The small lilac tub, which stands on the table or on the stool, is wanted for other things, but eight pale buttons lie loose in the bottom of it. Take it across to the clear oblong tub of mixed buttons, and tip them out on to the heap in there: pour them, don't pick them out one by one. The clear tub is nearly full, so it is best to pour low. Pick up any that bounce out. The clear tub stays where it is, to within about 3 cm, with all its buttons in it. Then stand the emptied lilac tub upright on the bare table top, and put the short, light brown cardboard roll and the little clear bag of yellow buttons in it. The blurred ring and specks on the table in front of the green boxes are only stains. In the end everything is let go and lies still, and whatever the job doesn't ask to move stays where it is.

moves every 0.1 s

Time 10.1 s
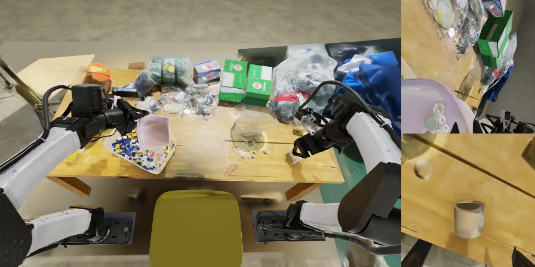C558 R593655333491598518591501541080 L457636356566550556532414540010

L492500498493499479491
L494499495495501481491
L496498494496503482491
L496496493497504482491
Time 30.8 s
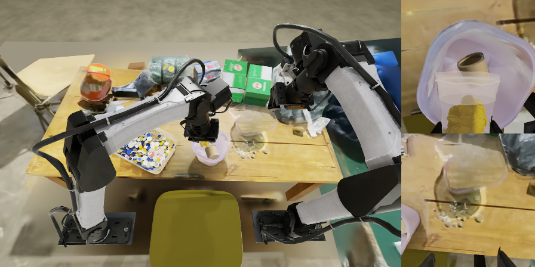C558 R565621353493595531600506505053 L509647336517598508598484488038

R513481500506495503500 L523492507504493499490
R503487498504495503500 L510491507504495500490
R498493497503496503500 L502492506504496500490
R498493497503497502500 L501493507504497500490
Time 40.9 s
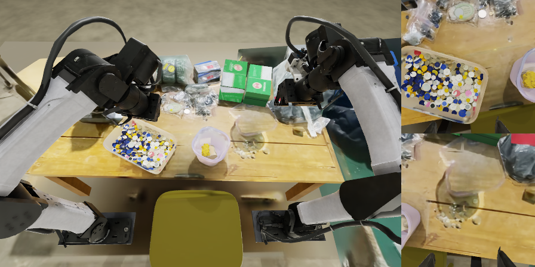C558 R567617353489593535599508510053 L466615341509590543598499481049

L497500499
L497500499
L497500500
L497500500
L497499500
L498499500
L498500500
L498499500
L498499500
L498499500
L498499500
L498499500
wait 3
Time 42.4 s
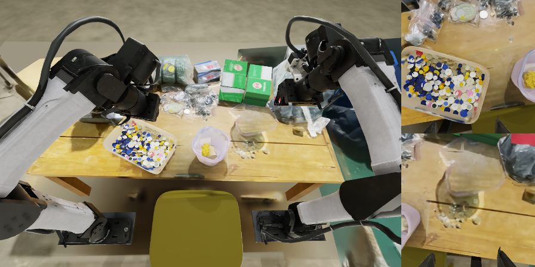C558 R567617353489593535599508510053 L465614341509589544598500481049

hold
hold
hold
hold
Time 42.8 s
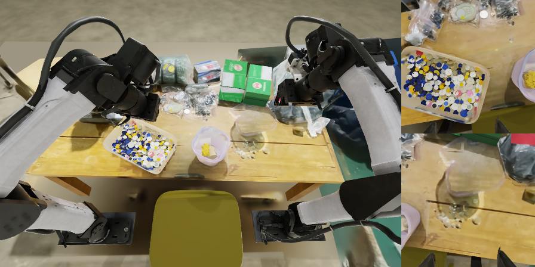C558 R567617353489593535599508510053 L465614341509589544598500481049

done
